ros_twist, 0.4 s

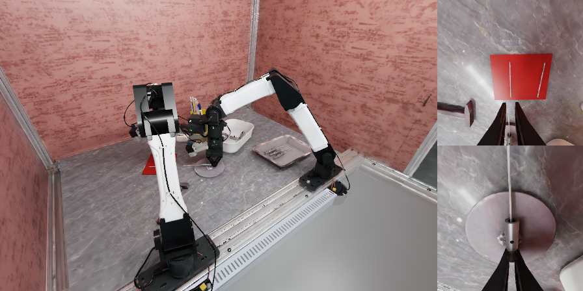R 297 8 26, 2 2 -100, 81 -58 0, 11. L 426 187 85, 8 15 -99, 83 -56 -2, 17. Camera -270 375 561, 69 -47 -55, -57 -82 0

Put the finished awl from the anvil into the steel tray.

right_twist: {linear: {x: -0.020, y: -0.031, z: 0.071}, angular: {x: -0.05, y: 0.06, z: -0.12}}
right_gripper: {position: 0.000}
left_twist: {linear: {x: 0.000, y: 0.000, z: 0.000}, angular: {x: 0.00, y: 0.00, z: 0.00}}
left_gripper: {position: 0.017}
